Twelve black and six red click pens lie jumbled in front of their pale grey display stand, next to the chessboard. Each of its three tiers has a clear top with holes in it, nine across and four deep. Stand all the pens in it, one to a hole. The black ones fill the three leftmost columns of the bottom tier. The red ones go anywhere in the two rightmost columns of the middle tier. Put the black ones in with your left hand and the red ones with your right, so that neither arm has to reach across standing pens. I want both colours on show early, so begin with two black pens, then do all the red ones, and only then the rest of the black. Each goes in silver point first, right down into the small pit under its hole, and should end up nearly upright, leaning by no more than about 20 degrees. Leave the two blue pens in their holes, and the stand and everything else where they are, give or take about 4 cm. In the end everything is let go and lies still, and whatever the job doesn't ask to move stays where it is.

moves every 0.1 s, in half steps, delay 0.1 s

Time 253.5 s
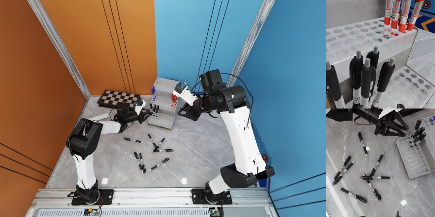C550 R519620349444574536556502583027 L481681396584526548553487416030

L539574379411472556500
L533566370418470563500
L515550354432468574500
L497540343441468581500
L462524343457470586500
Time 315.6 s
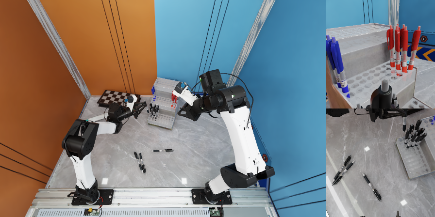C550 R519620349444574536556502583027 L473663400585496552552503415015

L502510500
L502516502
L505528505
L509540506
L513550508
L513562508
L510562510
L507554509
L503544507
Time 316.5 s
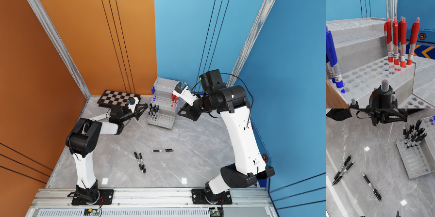C550 R519620349444574536556502583027 L474668400586496551551503414015

L503538507
L501534506
L501534506
L501534506
L501534506
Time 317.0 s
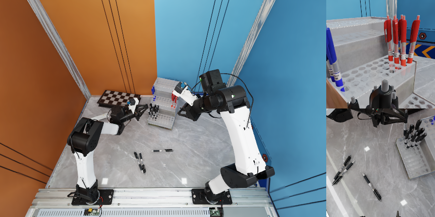C550 R519620349444574536556502583027 L475669400586495551551504414015

L501534506
L501534506
L501530504
L501518504
L500504502
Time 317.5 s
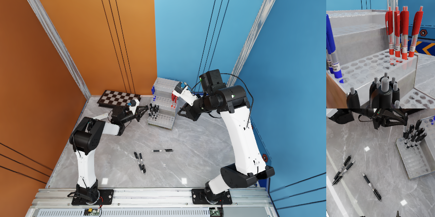C550 R519620349444574536556502583027 L475673400586497551551502414015

hold
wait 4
L500504500
L500508500
L502516502
L501524504
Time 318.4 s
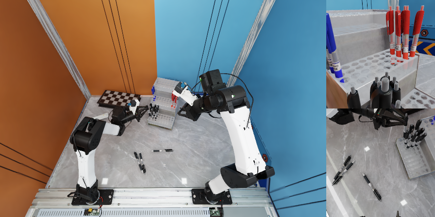C550 R519620349444574536556502583027 L475673401585496552552503415015

L505528507495500503490
L507526509495498505490
L510520512492500509490
L513524517488500512490
L513528518483500513490
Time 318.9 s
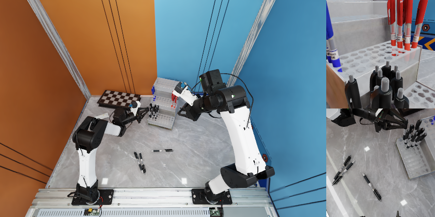C550 R519620349444574536556502583027 L476678402585499552552502415015

L511534518479500515490
L510538512482500513490
L507536509484500511490
L505530505489500506490
L504526503491500505490
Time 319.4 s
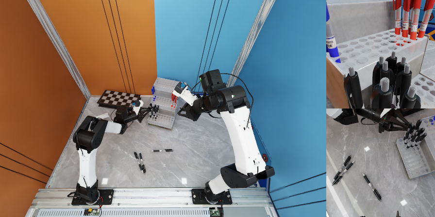C550 R519620349444574536556502583027 L477682404585509552552499415015

L504518503
L504508503
L502504502
L502504502
L502504502
L502504502
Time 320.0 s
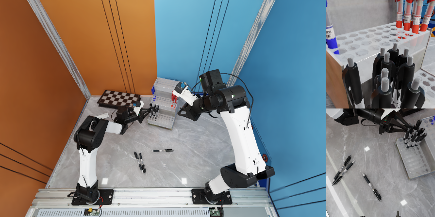C550 R519620349444574536556502583027 L477684404585511552553498415015

L502504500
L500504500
L500504500
L500504500
L500504500
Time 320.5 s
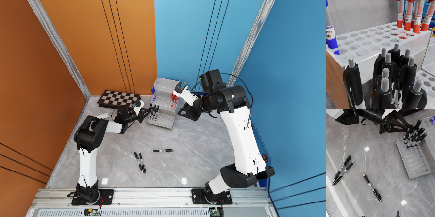C550 R519620349444574536556502583027 L478684404585511552553498415015

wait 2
L500504500500500500514
L500504500500500500506
hold
L500496500
L500490500
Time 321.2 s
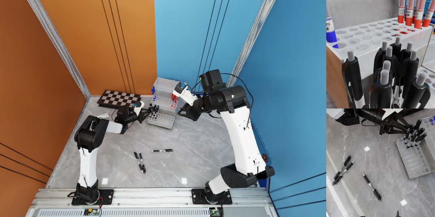C550 R519620349444574536556502583027 L478686404585513552553497415021

L500490500
L500490500
L494488497
L489486492
L471480481
L455474468500500500500
L450474463480496499504
L449468467464492496500
L468494462432486496500
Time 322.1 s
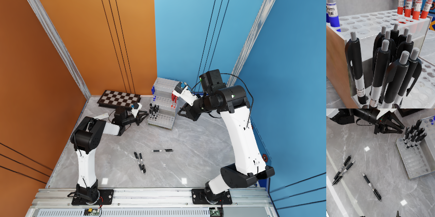C550 R519620349444574536556502583027 L472686401583517553554492416023

L484530455401480497500
L487562437378472503500
L487572423367466507500
L489566399366458513500
L489560378367454520500
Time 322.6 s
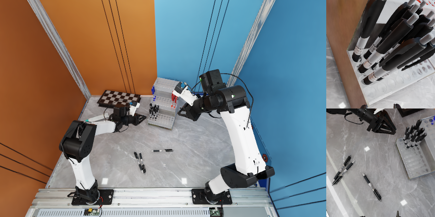C550 R519620349444574536556502583027 L469691393576546546565452441024

L482556357369448530500
L476552344372446539500
L459534326377442552500
L445518314384440563500
L426494309396440571500
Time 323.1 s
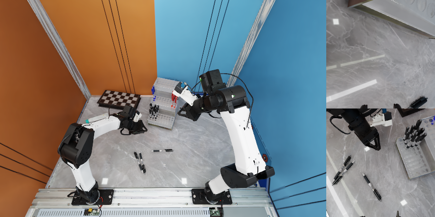C550 R519620349444574536556502583027 L470700370554583514584445503024

L411478308405442579500
L412486341427452571500
L419496372445462560500
L436508414465474541500
L453514443477482526500
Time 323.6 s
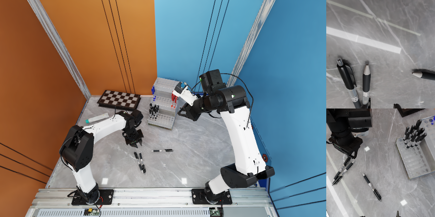C550 R519620349444574536556502583027 L463700345521596484591487540024

L464512459485488518500
L473504467487492514500
L476500472490494510500
L478498472490494510500
L478498472490494510500
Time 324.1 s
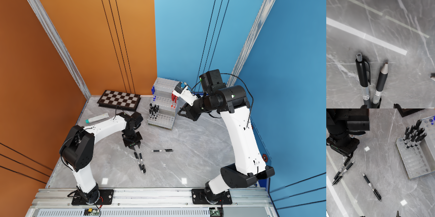C550 R519620349444574536556502583027 L460702342516597481589494545024

L480498472490494508500
L482496475490496508500
L487494482493498505500
L494492489
L497494495
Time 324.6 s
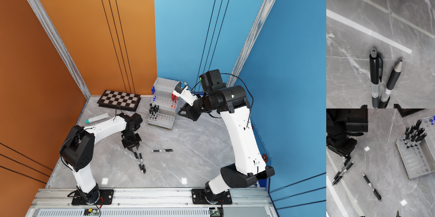C550 R519620349444574536556502583027 L458702339513596477588500547024

L500496498
hold
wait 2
L500510502
L500520502
L499540504
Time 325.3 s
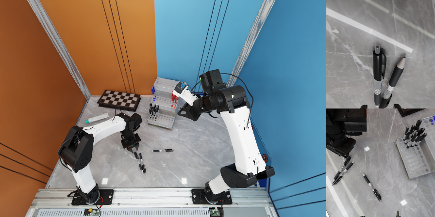C550 R519620349444574536556502583027 L457702338512596476588500547024

L501556508
L504562513
L505562515
L507554517
L507546517
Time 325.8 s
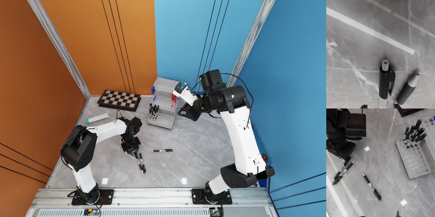C550 R519620349444574536556502583027 L456709337512596476588501547024

L507540515
L506538513
L504536511
L503532509
L503526509
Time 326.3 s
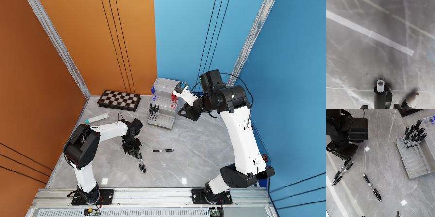C550 R519620349444574536556502583027 L457714338513596477588500547024

L503522507
L503518507
L501518506
L501518506
L501516504
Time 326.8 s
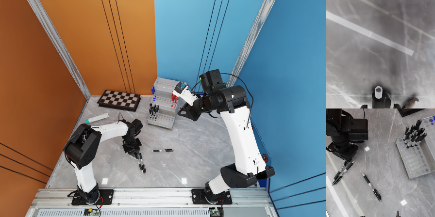C550 R519620349444574536556502583027 L457715338513596477588499547024

L503508505
L503506505
L503506505
L503506505
L503506505
L503506505
L503506505
L501506504
L501506504
L503506505
L503506505500502500483
L503506505500502500483
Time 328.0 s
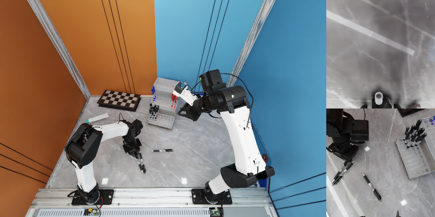C550 R519620349444574536556502583027 L457716338513596476588500547020

L502506502500502500491
L502506502502502500492
L502506502502502500492
L499506504502502500492
L499506504
L498506502
L498498500
L498492500500500502490
L505470507505504495490
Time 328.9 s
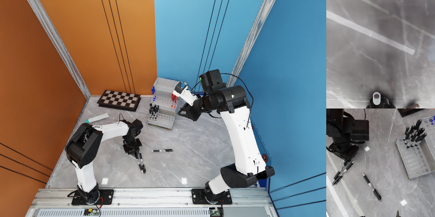C550 R519620349444574536556502583027 L457716338513596476589500546015

L511446516510508488490
L529422544532524465490
L545400567552536446490
L553380590577548430490
L558374601593558423490
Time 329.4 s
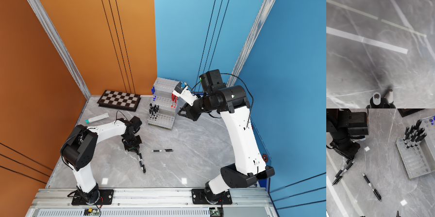C550 R519620349444574536556502583027 L460709344524596488592482535015

L564374613606564429490
L574368626617568433490
L577352631628568443490
L573334628637568449490
L561312614646564456490
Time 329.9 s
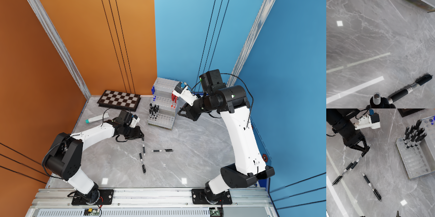C550 R519620349444574536556502583027 L469695363559577523581444481015

L550298600651562461490
L534290575653556470490
L523284555656550476490
L510308536637538483490
L500330524620526486490
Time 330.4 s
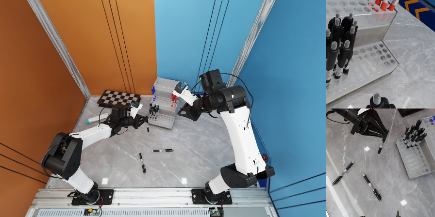C550 R519620349444574536556502583027 L475673381581538546557471423015

L502376523587514489490
L508420526560508492490
L524464528536508494490
L537492533519508495490
L538482527517508495490
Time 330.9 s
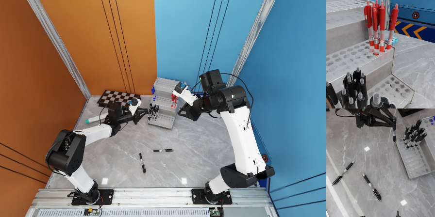C550 R519620349444574536556502583027 L476665388584519550551498414015

L533464518517508493490
L523444508519508493490
L515436507522506492490
L510436504522504492490
L510442500519504493490
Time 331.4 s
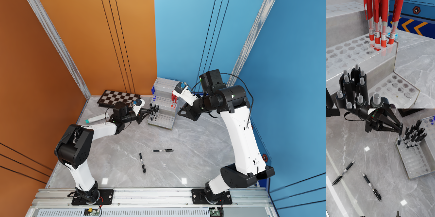C550 R519620349444574536556502583027 L479670391585520548550498413015

L508446499517504493490
L508446499517504493490
L508450499515504495490
L507456497513504496490
L505468495509504497490
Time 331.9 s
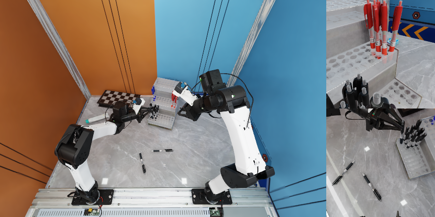C550 R519620349444574536556502583027 L480666392586516549549501413015

L501478494505502497490
L499484494
L499486496
L498494498
hold
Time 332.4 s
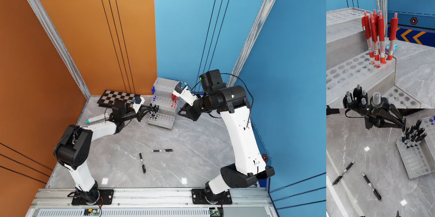C550 R519620349444574536556502583027 L481662391587513548548504412015

L498508500
L498508500
L500508500
L498508500
L498508500
L500508500
L498508500
L498508500
L502514502
L504518503
L509532506497500504490
L513544508
L514554511495500505490
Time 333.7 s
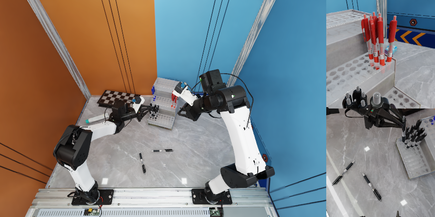C550 R519620349444574536556502583027 L481662391587513548548504412015

L510560512495498505490
L506550511
L502538511
L503530509
L501526506
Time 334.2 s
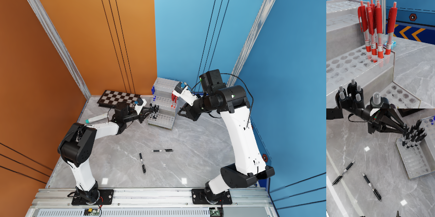C550 R519620349444574536556502583027 L483668392587514547547503412015

L501526506
L501528506
L501528506
L501526504
L500516502
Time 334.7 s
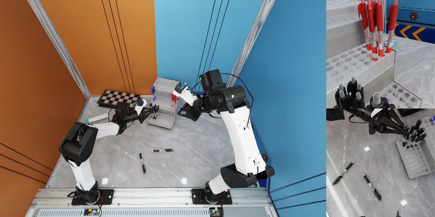C550 R519620349444574536556502583027 L483670392587515547548502412015

hold
hold
hold
hold
hold
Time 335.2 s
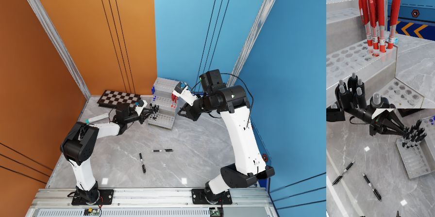C550 R519620349444574536556502583027 L483671392586516548548503412015

L500502500
L502506502
L502516502
L503526505
L505532505
L505534505498502502490
L509528508493502505490
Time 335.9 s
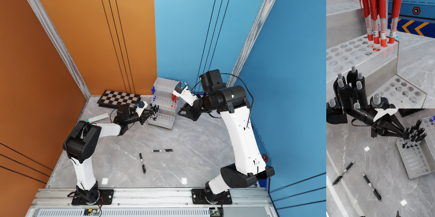C550 R519620349444574536556502583027 L483675393586516548548503412015

L510520510490500508490
L513512517486500512490
L515512519483500515490
L511518516483500513490
L508528510484500511490
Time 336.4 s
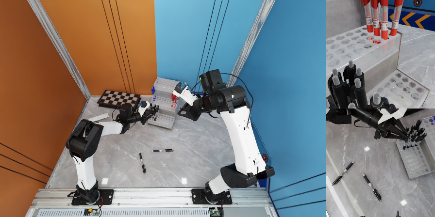C550 R519620349444574536556502583027 L485678395586523546547500412015

L503528507488500508490
L501522504491500507490
L501510504495500503490
L501504504
L501504504
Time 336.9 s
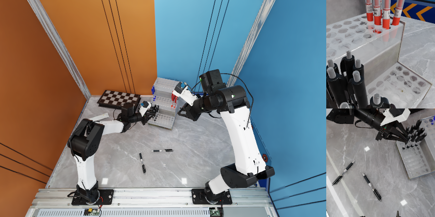C550 R519620349444574536556502583027 L486682396585528545548498412015

L501504504
L501504504
L502504502
hold
hold
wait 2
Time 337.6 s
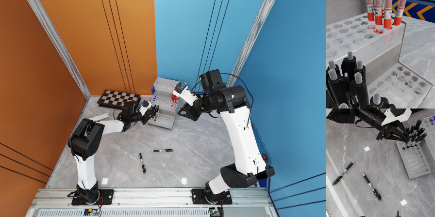C550 R519620349444574536556502583027 L486682396584529545548498412015

hold
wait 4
L500504500498500502514
L500504500498500502505
hold
L500492502
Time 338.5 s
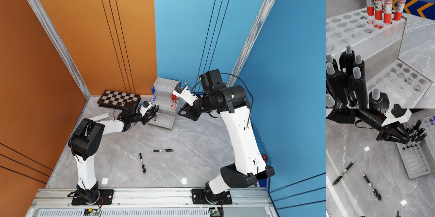C550 R519620349444574536556502583027 L486684396584531544548496412022

L501482504507500497500
L501482504507500497500
L501482504507500497500
L496480501507500497500
L490478498507500497500
L474470485506500499500
